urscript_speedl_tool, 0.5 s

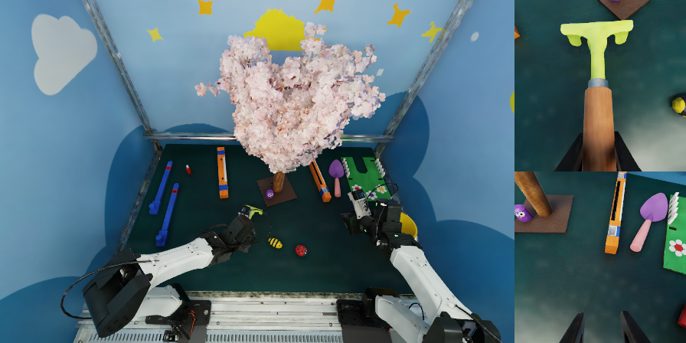R 336 746 417, -24 65 72, 95 0 32, 33. L -47 807 374, 21 77 61, 94 2 -35, 22. Camera 870, 1 77 64, 100 -1 0

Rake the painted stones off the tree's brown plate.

speedl(in_tool([0.000, 0.000, 0.000, 0.00, 0.00, 0.00]), a=5) # right
rq_move(161) # right
speedl(in_tool([-0.078, -0.013, -0.066, -0.05, 0.00, 0.06]), a=5) # left
rq_move(255) # left
